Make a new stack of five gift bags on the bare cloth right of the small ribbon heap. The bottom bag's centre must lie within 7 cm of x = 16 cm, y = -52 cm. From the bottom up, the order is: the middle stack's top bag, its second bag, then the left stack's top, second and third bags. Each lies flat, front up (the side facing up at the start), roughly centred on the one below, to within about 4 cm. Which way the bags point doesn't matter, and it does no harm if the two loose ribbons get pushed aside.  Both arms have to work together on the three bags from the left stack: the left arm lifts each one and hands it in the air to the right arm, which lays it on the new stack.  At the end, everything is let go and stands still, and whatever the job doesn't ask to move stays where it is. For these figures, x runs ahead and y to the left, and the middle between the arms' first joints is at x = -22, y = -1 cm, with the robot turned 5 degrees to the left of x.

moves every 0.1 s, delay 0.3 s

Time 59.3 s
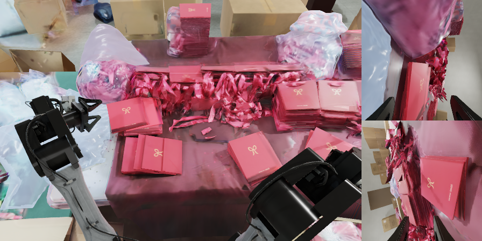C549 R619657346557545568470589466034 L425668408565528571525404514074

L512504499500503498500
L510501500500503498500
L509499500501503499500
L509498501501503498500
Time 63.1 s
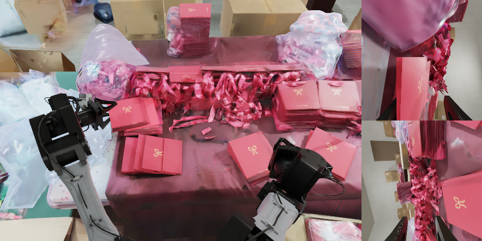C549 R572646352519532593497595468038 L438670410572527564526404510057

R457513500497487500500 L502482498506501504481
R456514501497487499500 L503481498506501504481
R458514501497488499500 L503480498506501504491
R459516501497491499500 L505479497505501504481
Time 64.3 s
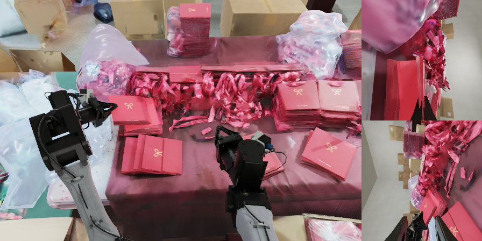C549 R528640357481522596517597481038 L440666410574524563530405501003

R502504514499505500500 L525458489497499495497
R501500507500503500500 L533468485494499491497
R500500504 L537477484491499488497
R500503503 L540480483488499486497
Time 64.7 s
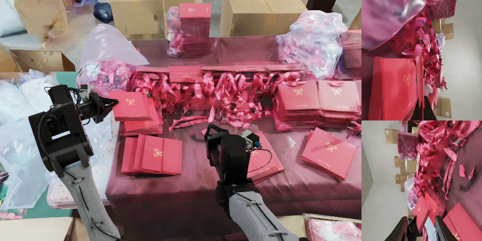C549 R523644363485526595516596477038 L443658409574525563530405503003

R499504502 L540480482487498485497
R499504502 L538479482487498486497
R500503501 L539481482487497487497
L539484482488497488497
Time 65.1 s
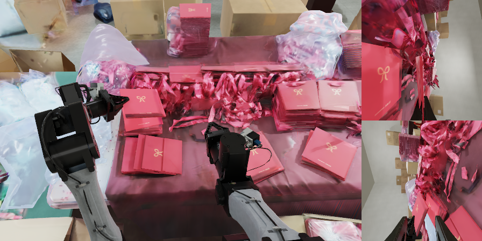C549 R523643364486525596516596477038 L455653406577520561521402506003

L536486483489496489497
L536489483489496490497
L536491483490496492497
L535492484492496493497
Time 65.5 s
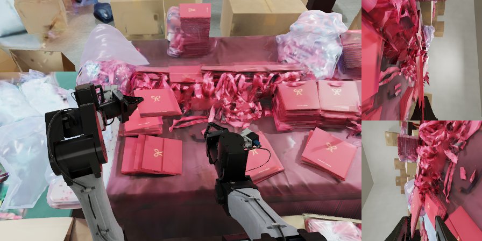C549 R523644365487526596515596476038 L469650402580516558510401512003

L535493485494495495497
L534495486495495497497
L532496487496495498497
L518494491498494499497
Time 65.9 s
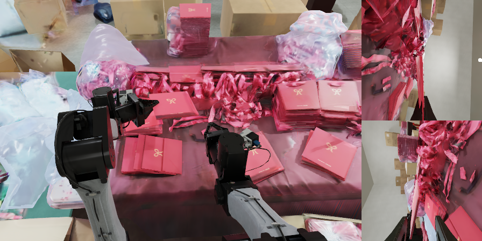C549 R523644365487526596515596476038 L483649397581514556504402519003

L513497493498494499497
L510499494498494499497
L512500493498495499497
L511500493498496500497
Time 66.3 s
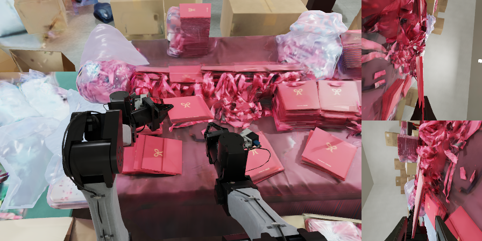C549 R523644365487526596515596476038 L494650394582514556502403522003

L507500494498496500497
L505499495499496500497
L504499494499496500497
L504499494499496500497
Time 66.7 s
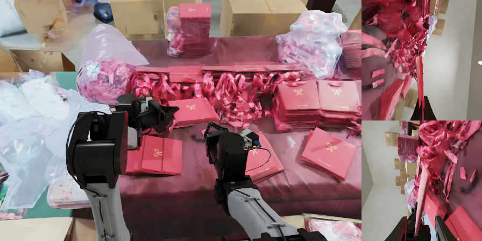C549 R523644365487526596515596476038 L499652393581515556501403524003

L504500494499496500497
L504499495499496500497
L501498495499496500497
L499498496499496499497
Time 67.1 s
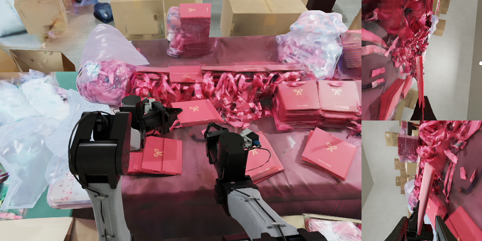C549 R523644365487526596515596476038 L502653392581516557502403525003

L497497496500496499497
L497497496499497500497
L497499496498497500497
L497498496499497500497
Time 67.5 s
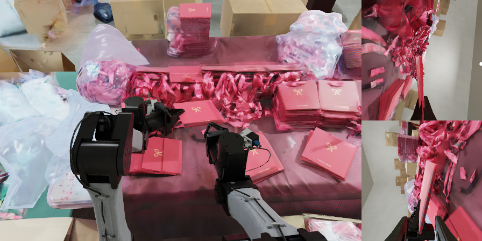C549 R523644365487526596515596476038 L504653392581516557501403524003

L497496497
L498494498
L499493500
L500496500
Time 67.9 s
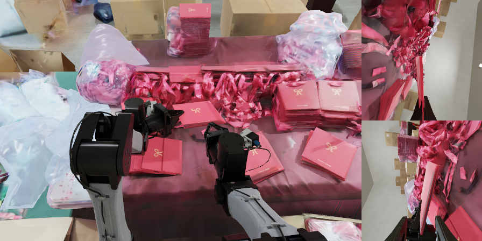C549 R523644365487526596515596476038 L503655391580517558501404526003

hold
hold
hold
R500505506500499504500
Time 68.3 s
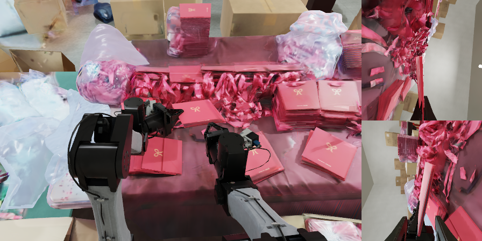C549 R523644365487526596515596476038 L503653391579516559501403525003

R501509511500498508500
R501517513497497512500
R501519513496497514500
R498515514497497510495
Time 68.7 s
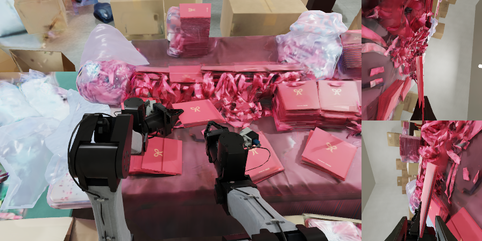C549 R523644366487524596515596478038 L503653391579516559501403525003

R496510514498498507495
R497506513498499503500
R499503508
R500502507499500501492
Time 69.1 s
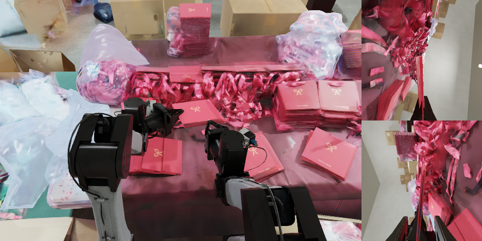C549 R523649371481524595505597477035 L503653391579516559501403525003

R500503507500501501492
R500505508
R499505508
R498504508
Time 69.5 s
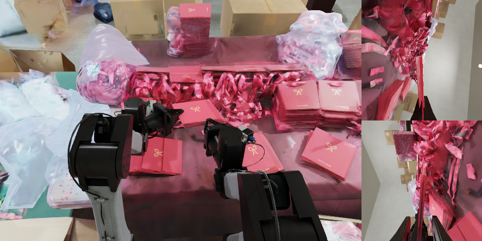C549 R522649375481524595503597477028 L503653391579516559501403525003

R499503506
R501502503499501501487
R501502501499501501487
R501502500499501501493
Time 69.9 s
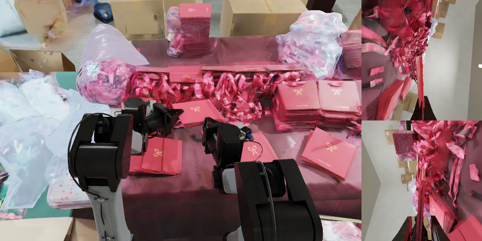C549 R522650377480524595503597477027 L503653391579516559501403525003

R502504499
R502504499
R502504499
R501504499498500500487
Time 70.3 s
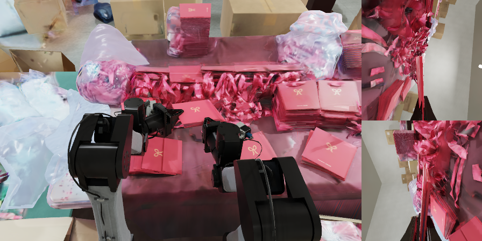C549 R521650378480523595502597477014 L503653391579516560501403525003

R501504499499500500487
R501505498
R501505498
R501505498499500497500
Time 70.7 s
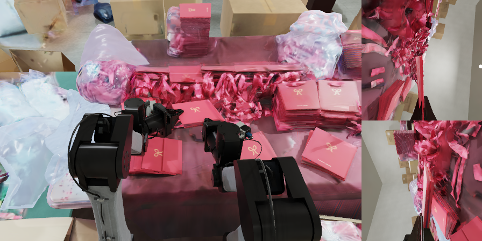C549 R521649378480523595501597477003 L503653391579516560501403525003

R501505498499500497498
R501505498499500497498
R501505498499500497498
R501505498499500497498
R501504498
R501504498
R501504498
R501504498
R501504498
R501504498 L500499500499501499517
R501504498 L500499500499501499517
R501504498 L500498500500501500512
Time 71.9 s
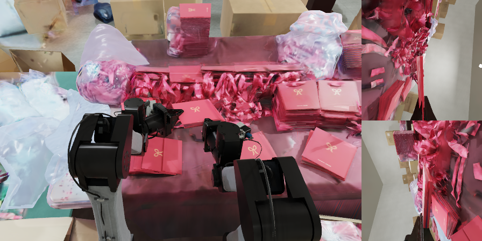C549 R521649378480523595500597477002 L503653391579516560501403524003

L499498502
R501501500499501503498 L498498503503499502500
R501500500499501504498 L498497503503499502500
R501500500499501504498 L485494496503499502512
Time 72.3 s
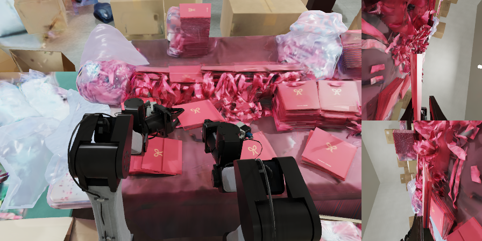C549 R521650378480524595505597477002 L503654390580516558499404528019

R500500500500501503498 L473492488502498502512
R499497501 L464489480501498502506
R500497501 L471491483501498502500
R514500494499504500498 L482491499502496504500
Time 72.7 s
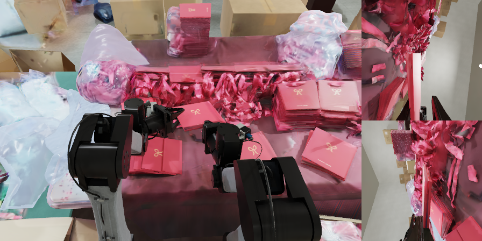C549 R521651377480525595504597475002 L502654389580517557500404528028

R527500486498506500498 L490493513500493507500
R535496481498508500498 L491492524500490510500
R526487487502505500498 L492487525504490510500
R524483490504505499498 L493495528503489511505
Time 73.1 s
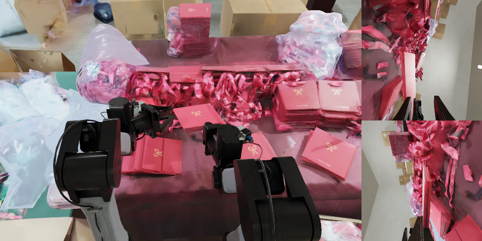C549 R524654376483528594502596472002 L494650387579519559501404529031

R529485490503506499498 L493508530497488512505
R531485489502507499498 L492516531495487512500
R531477493504506498498 L491519532495486513500
R531471496506505498498 L490523531493486513500
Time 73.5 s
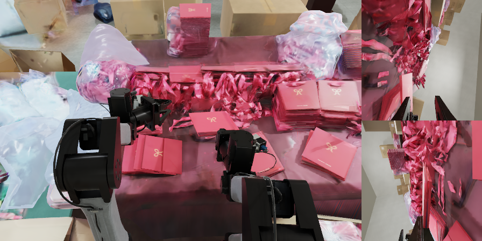C549 R534654371493531595499595468002 L492648393574524563506405530034

R533465498508505497498 L490522532493485513500
R521466502508502497498 L491517525496488511500
R522466502507503496498 L490518526496488511500
R529466500506504496498 L490522528494487512500
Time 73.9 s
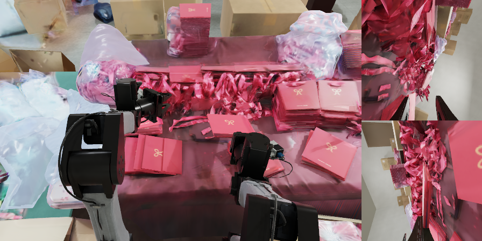C549 R548653367506534594494594466002 L491649402563536568513408537036

R534465498507506496498 L490523530493486513500
R536469499506506496498 L490530528494486513505
R536475500504505497498 L489535526494487513505
R537480500502505497498 L488542523493488512500
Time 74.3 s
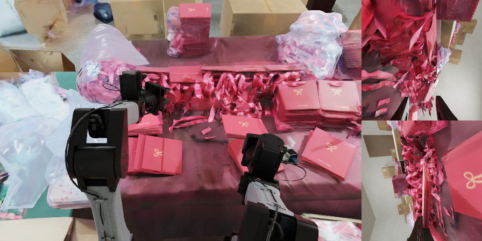C549 R558651364516535592491593466002 L490650410554544572517411542036

R538480501502505497498 L489546512494490509500
R539479501502505497498 L490546502496493506500
R538477502503504497498 L492545496497494505500
R539478503503504497498 L494544490494496504500
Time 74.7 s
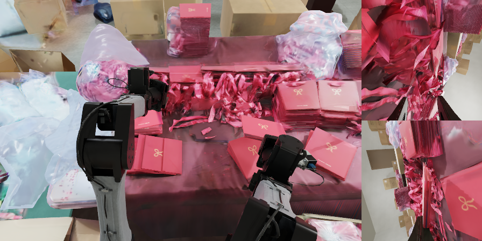C549 R571651360527538589486593465002 L489656418543551574521414547040

R540480503503504497498 L494543489492496504500
R539481503502504497498 L495535492493497503500
R540482503502505496498 L496530493494497503500
R542481504502505496498 L496530493494497503500
